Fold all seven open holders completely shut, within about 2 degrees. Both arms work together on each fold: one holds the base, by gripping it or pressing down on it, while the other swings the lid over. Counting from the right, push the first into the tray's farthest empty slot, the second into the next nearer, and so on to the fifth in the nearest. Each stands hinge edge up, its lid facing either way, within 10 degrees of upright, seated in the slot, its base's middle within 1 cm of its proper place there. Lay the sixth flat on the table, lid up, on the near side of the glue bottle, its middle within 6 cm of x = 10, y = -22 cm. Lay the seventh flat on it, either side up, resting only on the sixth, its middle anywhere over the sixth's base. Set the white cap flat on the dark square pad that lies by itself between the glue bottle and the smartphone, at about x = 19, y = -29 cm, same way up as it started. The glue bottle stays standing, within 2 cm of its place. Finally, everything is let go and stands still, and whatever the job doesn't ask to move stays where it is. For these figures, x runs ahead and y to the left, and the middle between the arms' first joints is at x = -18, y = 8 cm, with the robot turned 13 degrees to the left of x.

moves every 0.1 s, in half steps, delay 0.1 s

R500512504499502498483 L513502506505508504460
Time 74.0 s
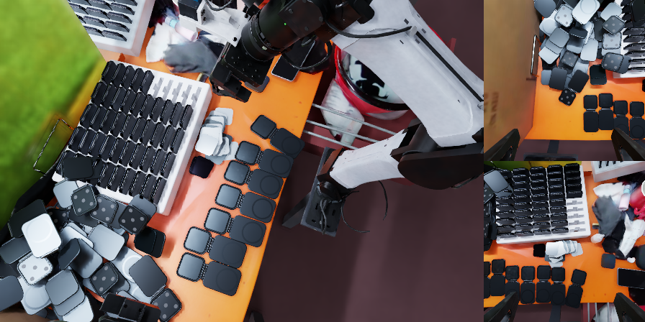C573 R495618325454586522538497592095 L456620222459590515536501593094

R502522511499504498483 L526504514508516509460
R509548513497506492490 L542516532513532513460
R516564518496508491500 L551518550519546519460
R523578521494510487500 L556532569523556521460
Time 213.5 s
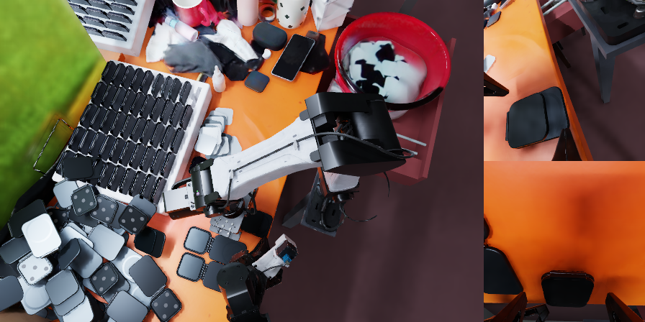C573 R502691272520598492535500594078 L513692259529561574572537442000

R512504504502500492500 L497432547532504505500
R512504504502500492500 L497432547532504505500
R511504502502500492500 L498436544529504505500
R508502502 L497444540527504504500
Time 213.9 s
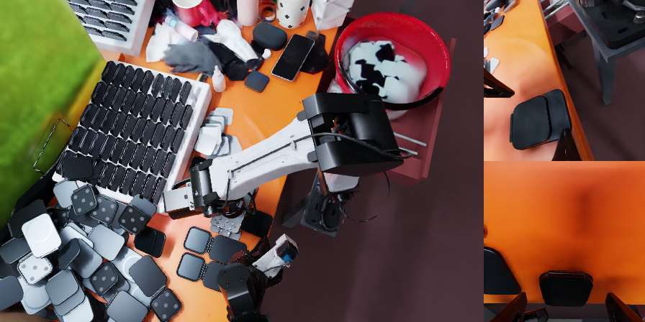C573 R503691272522597493535499594078 L513690260528559576572539443000

R504500502 L497456533521504503500
L499470520516502502500
L501484509510502501500
L500492504
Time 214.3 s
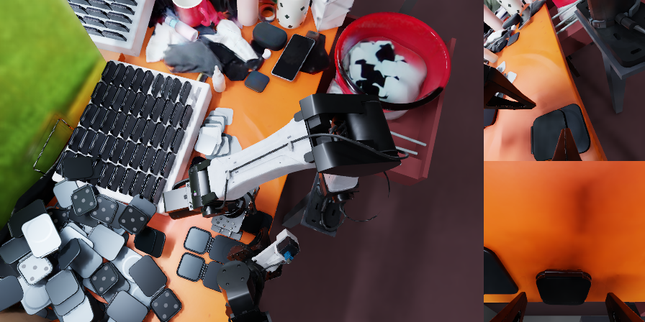C573 R503691272524597493535498593078 L513685264528552581571545446000

hold
L501504497
L500506496
L500508496
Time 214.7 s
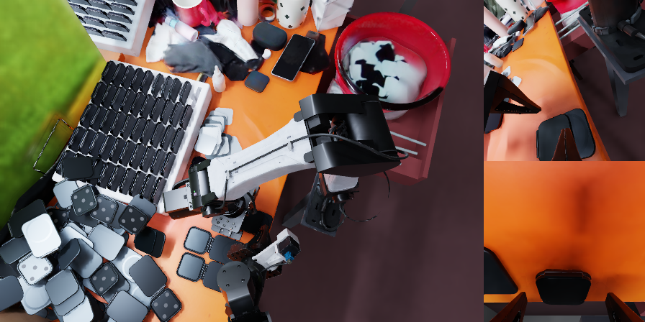C573 R503691273524597493535498593078 L513683265529549582570547447000

L500508496
L500508496
L500506496
L500506496
L500506496
L501506497
R493512497500500504500 L492500491
R487522494500500507500 L481494486
R490530495 L471494478496500500500
R499532498499500503500 L467494474
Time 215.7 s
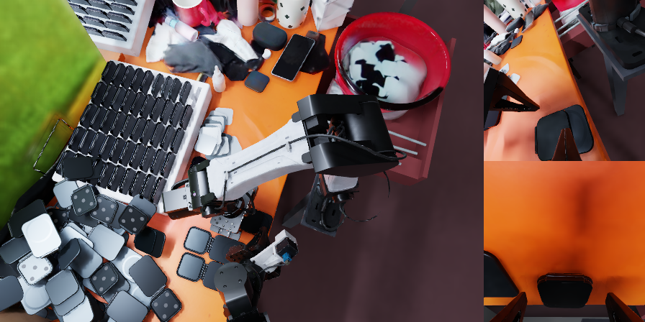C573 R502692272522597493535499593078 L511683264529550582571546447000

R509526499 L470498472493502500500
R512520500501500497500 L472500471492504498500
R511512498 L473498472492504498500
R509510499 L472494475494506499500
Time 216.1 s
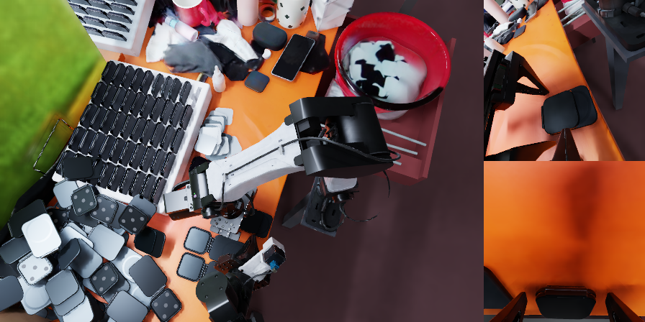C573 R502695272522597493535499593078 L505684259527553580573543447000

R509508499 L474496474494506499500
R509510499 L474494474493506497500
R509510499501500497488 L474492474493506497500
R507508500501500497488 L474490474494506499500
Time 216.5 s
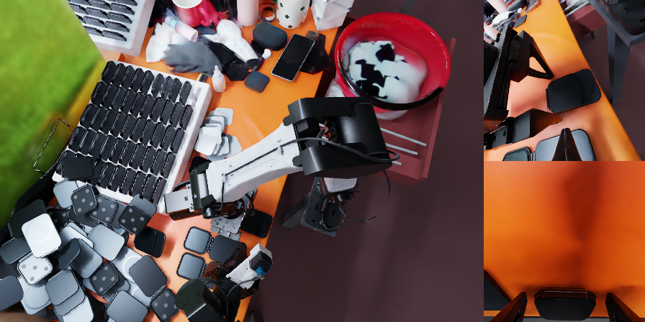C573 R503695273522597493535498594076 L500684255527556579575540447000

R504506500499502498479 L474490474493506497500
R503506498499502498485 L475492473495506496500
R505504497499502498487 L474492474495504492500
R506504498499500498490 L477496475492502488500
